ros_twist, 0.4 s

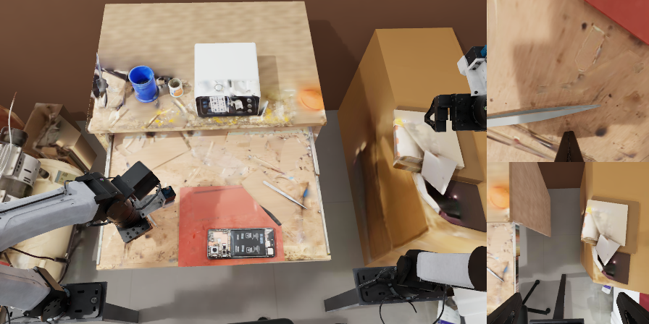R 277 -448 298, 44 -1 -90, -2 -100 0, 95. L 170 224 13, 4 -6 -100, -87 -49 0, 2. Camera -88 9 885, 44 -5 -90, -6 -100 3

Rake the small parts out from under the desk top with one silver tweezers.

right_twist: {linear: {x: 0.000, y: 0.000, z: 0.000}, angular: {x: 0.00, y: 0.00, z: 0.00}}
right_gripper: {position: 0.095}
left_twist: {linear: {x: 0.011, y: -0.021, z: 0.007}, angular: {x: 0.34, y: 0.20, z: 0.01}}
left_gripper: {position: 0.001}
